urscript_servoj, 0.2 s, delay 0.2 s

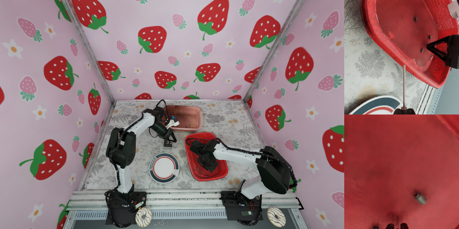R joints 50 88 51 -56 6 95, 160 -140 37, 3 -11 -99, -71 -70 5, 6. L joints -23 110 86 -65 49 17, 283 47 133, -29 -71 -64, -52 -45 73, 4. Camera -124 63 878, 63 0 -77, -1 -100 0
servoj([0.8683, 1.5294, 0.8834, -0.9835, 0.1001, 1.6577]) # right
rq_move(239) # right
servoj([-0.4010, 1.9238, 1.5035, -1.1412, 0.8610, 0.3045]) # left
rq_move(243) # left

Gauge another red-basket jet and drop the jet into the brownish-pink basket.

servoj([0.8245, 1.4644, 1.2094, -1.1660, 0.1313, 1.6306]) # right
rq_move(250) # right
rq_move(255) # left
